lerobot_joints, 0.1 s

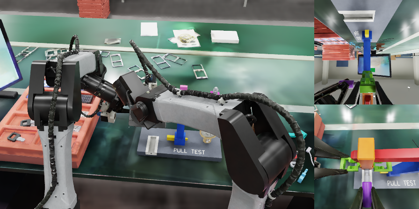R joints 47 92 70 -33 31 37, 337 35 174, 71 0 -71, 0 -100 0, 13. L joints 3 119 97 -75 59 -82, 386 80 162, -1 -86 -52, 100 -1 -1, 24. Camera -262 -45 730, 76 8 -64, 10 -99 0
{"right_j1.pos": 47.1, "right_j2.pos": 92.5, "right_j3.pos": 69.7, "right_j4.pos": -33.3, "right_j5.pos": 31.5, "right_j6.pos": 37.4, "right_grip.pos": 14, "left_j1.pos": 3.3, "left_j2.pos": 119.4, "left_j3.pos": 96.9, "left_j4.pos": -75.2, "left_j5.pos": 58.8, "left_j6.pos": -81.5, "left_grip.pos": 25}

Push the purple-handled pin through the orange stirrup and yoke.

{"right_j1.pos": 47.1, "right_j2.pos": 92.5, "right_j3.pos": 69.8, "right_j4.pos": -32.6, "right_j5.pos": 31.7, "right_j6.pos": 37.6, "right_grip.pos": 0, "left_j1.pos": 3.3, "left_j2.pos": 119.4, "left_j3.pos": 96.9, "left_j4.pos": -75.2, "left_j5.pos": 58.8, "left_j6.pos": -81.5, "left_grip.pos": 0}
